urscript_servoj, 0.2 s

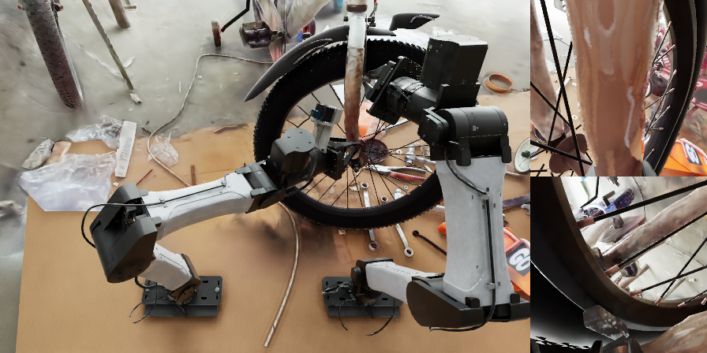R joints 6 66 100 -58 -9 117, 298 -172 447, 87 25 -42, -49 41 -77, 17. L joints -58 80 57 17 1 -25, 247 -162 311, 52 -84 -11, -75 -52 41, 26. Camera -176 40 843, 54 -2 -84, 0 -100 2
servoj([0.1134, 1.1588, 1.7419, -1.0207, -0.1485, 2.0454]) # right
rq_move(208) # right
servoj([-1.0050, 1.3930, 0.9906, 0.2912, 0.0097, -0.4344]) # left
rq_move(186) # left

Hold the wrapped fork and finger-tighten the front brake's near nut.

servoj([0.1149, 1.1474, 1.7522, -1.0445, -0.1540, 1.6459]) # right
rq_move(210) # right
servoj([-0.9998, 1.3940, 0.9974, 0.3110, -0.0035, -0.4256]) # left
rq_move(206) # left
